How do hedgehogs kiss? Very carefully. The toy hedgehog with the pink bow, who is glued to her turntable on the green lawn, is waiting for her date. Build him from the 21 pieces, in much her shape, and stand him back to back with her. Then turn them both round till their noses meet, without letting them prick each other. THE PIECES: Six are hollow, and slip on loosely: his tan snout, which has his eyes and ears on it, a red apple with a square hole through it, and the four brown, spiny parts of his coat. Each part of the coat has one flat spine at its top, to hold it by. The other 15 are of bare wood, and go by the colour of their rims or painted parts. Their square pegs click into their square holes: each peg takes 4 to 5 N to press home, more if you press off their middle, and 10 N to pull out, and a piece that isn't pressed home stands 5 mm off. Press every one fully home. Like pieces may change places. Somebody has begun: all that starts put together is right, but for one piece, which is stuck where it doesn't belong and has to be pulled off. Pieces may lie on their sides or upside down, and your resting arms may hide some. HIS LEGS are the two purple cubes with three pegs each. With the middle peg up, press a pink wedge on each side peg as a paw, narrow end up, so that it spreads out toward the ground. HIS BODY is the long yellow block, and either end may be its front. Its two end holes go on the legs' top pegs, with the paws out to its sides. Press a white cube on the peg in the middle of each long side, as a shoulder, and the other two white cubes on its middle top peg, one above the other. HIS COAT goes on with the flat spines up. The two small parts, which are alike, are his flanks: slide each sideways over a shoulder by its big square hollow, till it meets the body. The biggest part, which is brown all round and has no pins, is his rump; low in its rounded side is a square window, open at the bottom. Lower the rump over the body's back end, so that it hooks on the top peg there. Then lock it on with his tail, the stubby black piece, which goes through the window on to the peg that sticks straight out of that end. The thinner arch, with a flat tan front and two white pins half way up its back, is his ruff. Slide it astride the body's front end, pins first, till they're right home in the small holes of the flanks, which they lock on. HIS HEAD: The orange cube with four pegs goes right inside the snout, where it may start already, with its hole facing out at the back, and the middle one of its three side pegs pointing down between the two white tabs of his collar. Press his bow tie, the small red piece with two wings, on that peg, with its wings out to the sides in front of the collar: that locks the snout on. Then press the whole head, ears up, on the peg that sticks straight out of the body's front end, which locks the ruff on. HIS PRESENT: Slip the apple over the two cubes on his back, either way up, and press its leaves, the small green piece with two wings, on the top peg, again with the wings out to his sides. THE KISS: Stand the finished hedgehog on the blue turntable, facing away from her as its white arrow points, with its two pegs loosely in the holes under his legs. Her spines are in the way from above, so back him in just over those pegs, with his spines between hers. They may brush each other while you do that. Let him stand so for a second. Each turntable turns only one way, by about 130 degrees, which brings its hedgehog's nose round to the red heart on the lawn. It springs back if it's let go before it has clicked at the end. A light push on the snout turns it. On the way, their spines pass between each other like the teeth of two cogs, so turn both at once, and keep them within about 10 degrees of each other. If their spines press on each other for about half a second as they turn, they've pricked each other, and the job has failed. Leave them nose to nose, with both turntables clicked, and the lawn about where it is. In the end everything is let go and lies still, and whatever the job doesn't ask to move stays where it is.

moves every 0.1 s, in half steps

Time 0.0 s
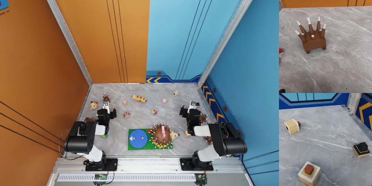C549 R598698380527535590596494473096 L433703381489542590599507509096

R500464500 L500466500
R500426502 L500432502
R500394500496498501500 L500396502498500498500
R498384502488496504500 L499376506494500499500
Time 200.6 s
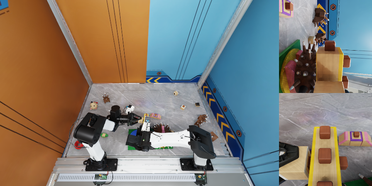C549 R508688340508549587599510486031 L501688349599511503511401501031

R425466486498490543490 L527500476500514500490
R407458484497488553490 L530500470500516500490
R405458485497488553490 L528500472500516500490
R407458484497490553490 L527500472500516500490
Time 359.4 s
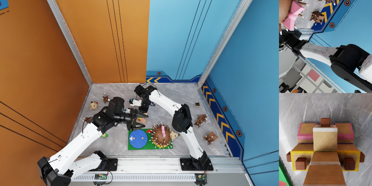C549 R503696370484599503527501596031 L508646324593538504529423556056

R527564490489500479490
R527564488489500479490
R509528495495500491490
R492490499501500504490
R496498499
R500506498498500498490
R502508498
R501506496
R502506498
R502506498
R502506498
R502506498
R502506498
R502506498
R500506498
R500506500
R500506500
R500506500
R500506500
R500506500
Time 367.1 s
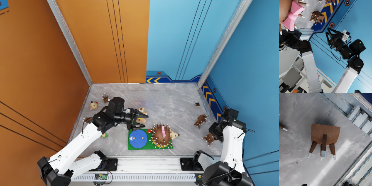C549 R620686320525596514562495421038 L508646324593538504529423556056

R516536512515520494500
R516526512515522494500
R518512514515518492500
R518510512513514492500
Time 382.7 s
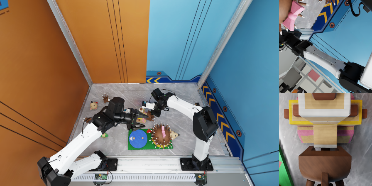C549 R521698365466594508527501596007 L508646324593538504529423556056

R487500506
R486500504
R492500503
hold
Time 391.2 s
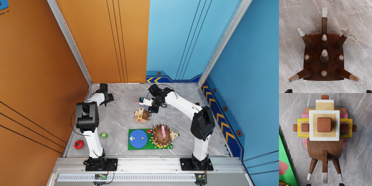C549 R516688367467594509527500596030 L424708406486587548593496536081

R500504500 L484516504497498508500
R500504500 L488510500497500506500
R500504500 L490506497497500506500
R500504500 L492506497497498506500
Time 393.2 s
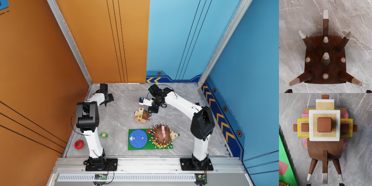C549 R516689367467594509527500596030 L424709406484587547593497535081

L486540516
L484538518
L484522518
L485512520
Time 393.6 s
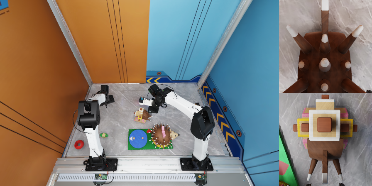C549 R516689367467594509527500596030 L424715407485588545594498535081

L483510521503498506500
L482516519
L482522515
L482524515
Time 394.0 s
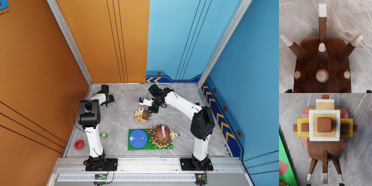C549 R516689367467594509527500596030 L423716409484587546594498535081

L482518513
L484510512
L485506508
L485504508
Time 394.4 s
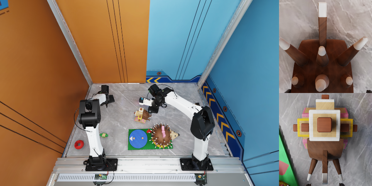C549 R516689367467594509527500596030 L423718409484587546594498535081

L485504508
L485504506
L485504506
L485506506
L485506506
L485506506
L485506506
L485506506
L486506504
L492504501
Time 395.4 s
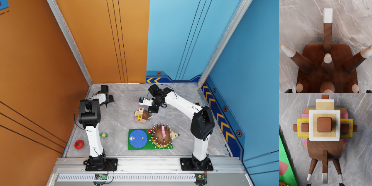C549 R516689367467594509527500596030 L421718410483587546593500536081

L496502501
hold
hold
L500500500502500500460
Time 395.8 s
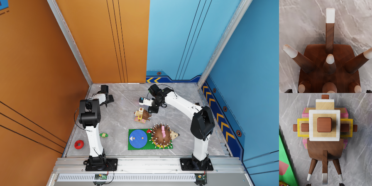C549 R516689367467594509527500596030 L421718410482587546593500536071

L500500500502500500460
L500502500500500500460
L502502498500500500460
L500502498500500498460
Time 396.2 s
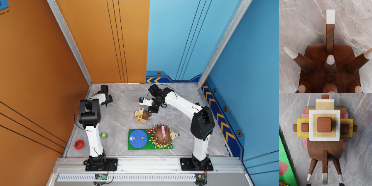C549 R516689367467594509527500596030 L421718411482587547593500536060

L500502498500500500460
L503468492498502498490
L504432487
L506406487496518499490
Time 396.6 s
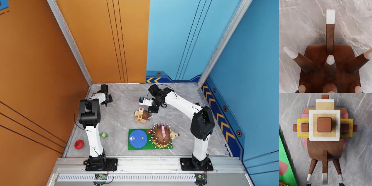C549 R516689367467594509527500596030 L421717410482587545593501536060

L507384489500532498490
L507374493504546497490
L509378493504552497490
L515388494502558498490
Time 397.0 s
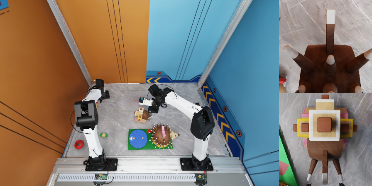C549 R516689367467594509527500596030 L419703411488587548598502522060

L521396491500560498490
L526396484499562496490
L528394480499562496490
L531394474497562494490
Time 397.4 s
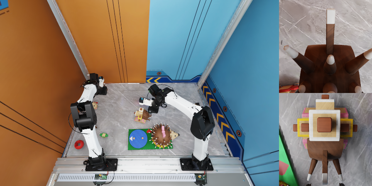C549 R516689367467594509527500596030 L418687413501586551600504493060

L534396469497562494490
L543408462493564493490
L550430453489564493490
L568466438485564492490
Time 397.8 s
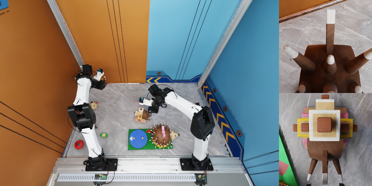C549 R516689367467594509527500596030 L420668413512584553594508466060

L583492424481564491490
L591506415483564490490
L596498416488564489490
L598500420495564491490
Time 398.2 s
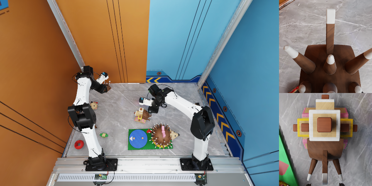C549 R516689367467594509527500596030 L426671405523588541583504445060

L600494420499562490490
L586506432503562490490
L569524446505562489490
L551544459503560490490
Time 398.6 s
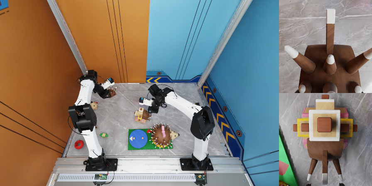C549 R516689367467594509527500596030 L436678396534590528562501422060

L540554470505560489490
L536560481505560489490
L534576485500562488490
L530590484496562486490
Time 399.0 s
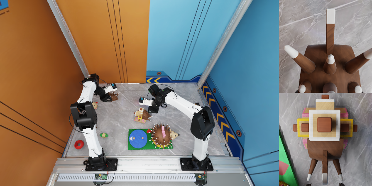C549 R516689367467594509527500596030 L438688395540589519538503407060

L528588480496560486490
L525580478496558486490
L525570478498558486490
L524540481498542486490
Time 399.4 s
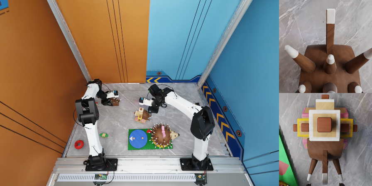C549 R516689367467594509527500596030 L438704395543590507511502401060

L528532480498538484490
L529526476496534484490
L531528476494532485490
L532528471490526485490
